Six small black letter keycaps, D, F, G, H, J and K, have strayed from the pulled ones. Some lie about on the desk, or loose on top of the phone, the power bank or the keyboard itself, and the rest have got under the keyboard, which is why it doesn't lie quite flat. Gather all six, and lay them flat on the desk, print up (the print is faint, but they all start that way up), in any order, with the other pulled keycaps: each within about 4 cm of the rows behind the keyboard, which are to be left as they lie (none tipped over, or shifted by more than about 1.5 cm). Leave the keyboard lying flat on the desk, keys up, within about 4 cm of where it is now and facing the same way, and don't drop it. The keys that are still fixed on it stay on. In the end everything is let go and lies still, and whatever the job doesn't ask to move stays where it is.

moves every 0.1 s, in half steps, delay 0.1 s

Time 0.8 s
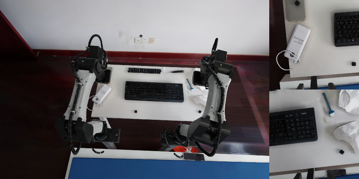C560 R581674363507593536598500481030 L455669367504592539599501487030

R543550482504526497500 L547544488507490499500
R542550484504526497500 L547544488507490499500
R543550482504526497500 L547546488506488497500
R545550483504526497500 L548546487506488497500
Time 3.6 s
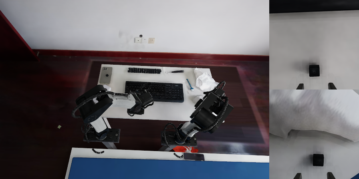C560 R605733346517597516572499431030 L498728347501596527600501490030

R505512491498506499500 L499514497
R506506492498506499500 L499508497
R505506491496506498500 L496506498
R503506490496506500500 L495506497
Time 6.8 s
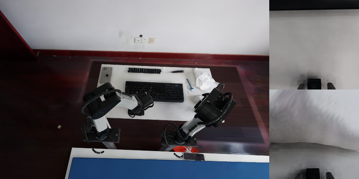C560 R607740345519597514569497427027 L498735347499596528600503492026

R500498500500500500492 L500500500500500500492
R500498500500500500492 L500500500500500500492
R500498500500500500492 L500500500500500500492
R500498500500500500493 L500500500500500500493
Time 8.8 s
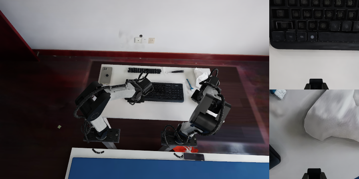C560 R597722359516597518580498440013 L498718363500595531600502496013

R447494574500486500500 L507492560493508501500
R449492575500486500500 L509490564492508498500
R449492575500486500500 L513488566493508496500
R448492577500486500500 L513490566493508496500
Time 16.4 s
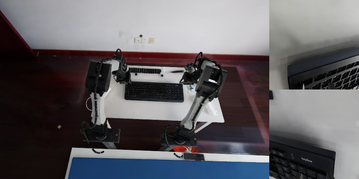C560 R579726395461591511592540496029 L486727400542591506591459495029

R496500486497502510500 L505466503508500493500
R496500486497502510500 L505466503508500493500
R496500486497502510500 L507466504506500492500
R495500488497502510500 L506466506506500494500
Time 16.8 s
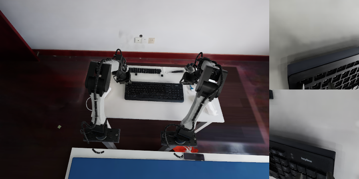C560 R579726395460591512591541496029 L486727400542590507591458495029

R494500490496502507500 L503472506505500496500
R493498492 L503484504
R493498492 L501492503
R495498493 L500498500
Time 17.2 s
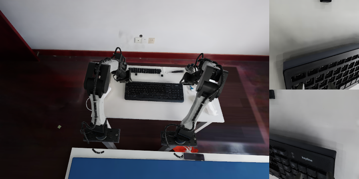C560 R579726395457590512590543496029 L487723401544589510590456493029

R497500494
R498500495
hold
hold
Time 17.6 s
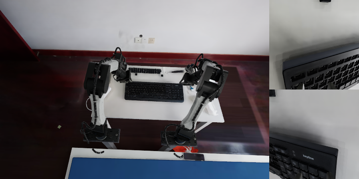C560 R578726394457589511590544495029 L487723401544589510590456493029

hold
hold
hold
hold
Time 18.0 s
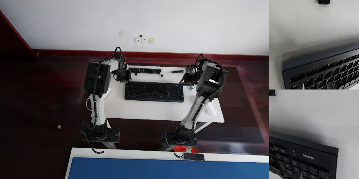C560 R578726394456589511590544495029 L487723401545589510590456493029

hold
R495494497501500498540 L494496494500500500540
R489488494501500498540 L489490490500500500540
R490492497501500498540 L489494490500500500540
R495490504504500497526 L495502488500500500526
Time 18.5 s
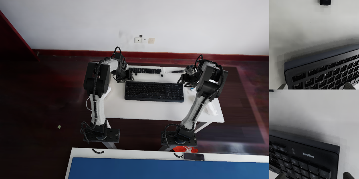C560 R577727392456589509589545494073 L486722401545589511590456494073

R495496509506500497517 L502516488497502501516
R493500510506500497500 L506526485
R493504514506500497500 L508530484
R496500520510498494500 L508534484
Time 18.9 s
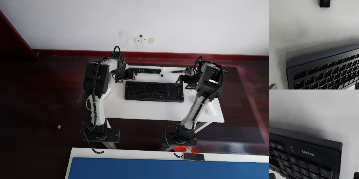C560 R576729390455589507589546492093 L486721402545589512589456494094

R497502523512498495500 L508538484
R496508520510498494500 L509542487
R493510521509500496500 L510548485
R495508522509500496500 L511546488
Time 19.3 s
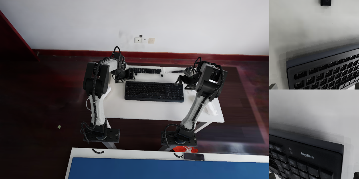C560 R576730390455589508589545493093 L485722401545589512590456494094

R498504521509500496500 L511544488
R499502520509498496500 L508542489
R499500520507498495500 L509542487
R500500518506498497500 L507542486495500502500
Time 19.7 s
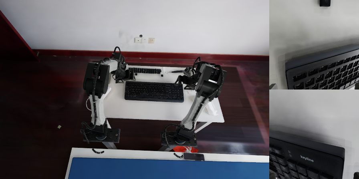C560 R575731391456589508589545493093 L486722401545589512589456493094

R500500518506498497500 L507538488493500501500
R501498516506498497500 L502526492
R502500513 L500510500
R502498510
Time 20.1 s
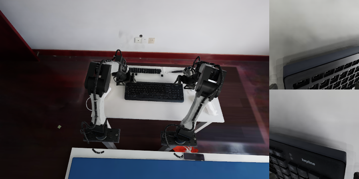C560 R575731392456589510589544494093 L487727400544589509590456494094

R503498506
R503498504
R503498504
R503498504
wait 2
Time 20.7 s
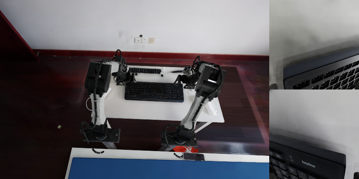C560 R575731393457589511590544495093 L487727400545589510590456494094

hold
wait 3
R491500500 L508498497
R482500500 L517498498
R461492502500498509500 L539490494497506492500
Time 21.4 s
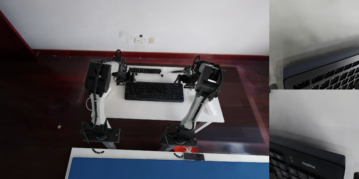C560 R575731393457589511590544495093 L487727400545589510590456494094

R443484501502496517500 L557482490498510483500
R434478497502496526500 L567472493497512476500
R416470492499496536500 L583464492497516467500
R417458495501494537500 L585448497500516466500
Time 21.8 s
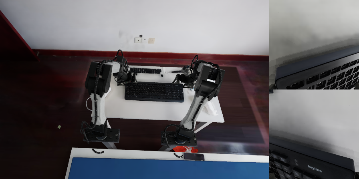C560 R573731394457590510590544495094 L489727399545589509590456494094

R418446497504494536500 L585432502503516465500
R419432496504494536500 L585418502503516465500
R419420496504494536500 L584408504503516463500
R420410494504494536500 L584402504505516464500
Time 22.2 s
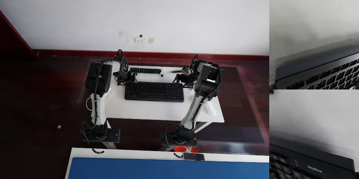C560 R573731394457590510590544495094 L489726399544589508590456494094

R419404491504494536500 L585398502505516464500
R417402486502494535500 L584396499505516464500
R417404481502494535500 L582394498508516463500
R416416453498494538500 L579404470506516463500
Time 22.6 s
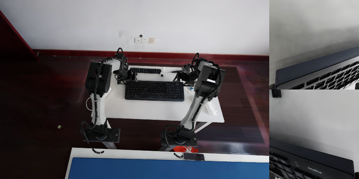C560 R573727395457590511590544495094 L489724399544590505590456496094

R416428424494496537500 L575412440505514464500
R415438421492496537500 L574418437505514464500
R419450405491496538500 L575430426503514463500
R422458400493496539500 L574442428505514464500
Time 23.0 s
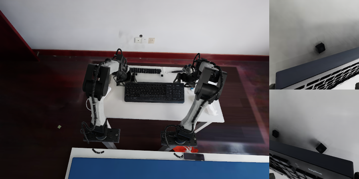C560 R572723390457590511590543494094 L488720393544590505590456496094

R421462384493496539500 L571448417507514465500
R424462383496496538500 L571446417510514464500
R426458413501496537500 L573440448512514464500
R427460416501496537500 L573440455513512462500
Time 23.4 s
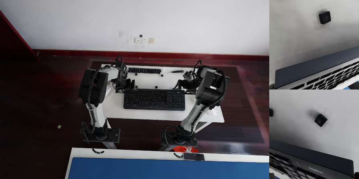C560 R572724375457590507589544492094 L487722379543590502590457497094

R425466411501498537500 L571442456516512461500
R423468401498498538500 L567446445515512463500
R423468398496498538500 L566446444513512462500
R427478437498498538500 L571452481518510462500
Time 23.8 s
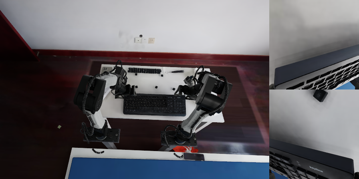C560 R571724366457590509590544493094 L487722369544590502590456496094

R429488467503498538500 L573458511521510461500
R431496482503498538500 L574468528521510461500
R430504483500498538500 L573474529521512461500
R430506483499498540500 L573478529518514462500
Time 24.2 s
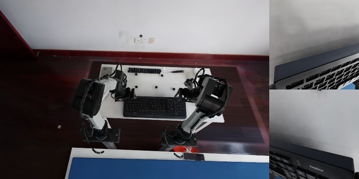C560 R571726363458590510590543494094 L487724366544590505590456496094

R429506481497498539500 L573480529517514464500
R426502477497498539500 L570476526514514465500
R425498474498498538500 L568476522514514465500
R434498474498498533500 L558480519513512471500
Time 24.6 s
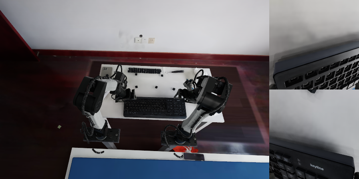C560 R572730364458590511590543494094 L487728366545589505589456496094

R443502475497498528500 L550486517510508476500
R462502482497498519500 L533492515510506485500
R481506488500498509500 L517498516510502494500
R498504487499498506500 L500496521511500497500
